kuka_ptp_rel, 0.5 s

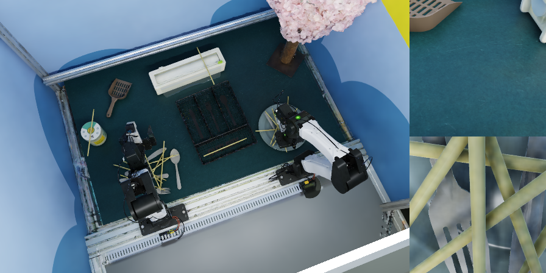R joints 11 61 34 -65 -1 17, 126 -279 48, -3 1 -100, -10 -99 0, 4. L joints 5 90 20 47 16 0, 380 291 72, 90 -20 -39, -18 -98 9, 93. Camera -124 168 1364, 28 -10 -95, -33 -94 0

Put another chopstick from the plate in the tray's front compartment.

R: PTP_REL {A1 0.18, A2 -1.75, A3 18.33, A4 -19.70, A5 -0.06, A6 0.17}
R: GRIP(0.0)
